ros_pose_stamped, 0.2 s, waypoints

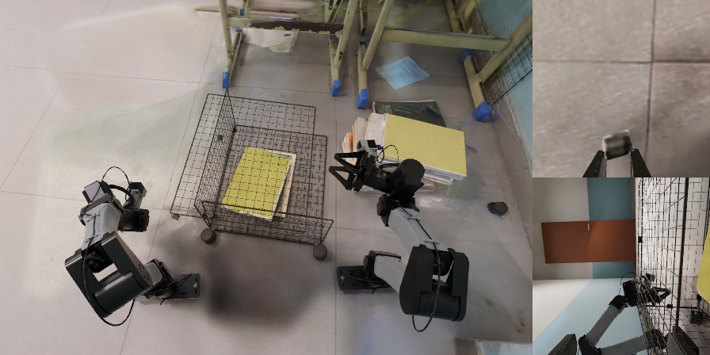R 271 -195 255, 44 90 1, -2 2 -100, 65. L 201 397 49, 25 -9 -96, -12 -99 6, 19. Camera -128 19 960, 46 -3 -89, -5 -100 0
right_pose: {position: {x: 0.2712, y: -0.1949, z: 0.2552}, orientation: {x: -0.684, y: 0.166, z: -0.150, w: 0.694}}
right_gripper: {position: 0.0649}
left_pose: {position: {x: 0.2009, y: 0.3973, z: 0.0492}, orientation: {x: 0.990, y: -0.054, z: 0.127, w: 0.038}}
left_gripper: {position: 0.0187}

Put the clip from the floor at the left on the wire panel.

right_pose: {position: {x: 0.2715, y: -0.1948, z: 0.2550}, orientation: {x: -0.684, y: 0.166, z: -0.150, w: 0.694}}
right_gripper: {position: 0.0648}
left_pose: {position: {x: 0.2482, y: 0.3855, z: 0.1237}, orientation: {x: 0.985, y: -0.084, z: 0.148, w: 0.024}}
left_gripper: {position: 0.0000}
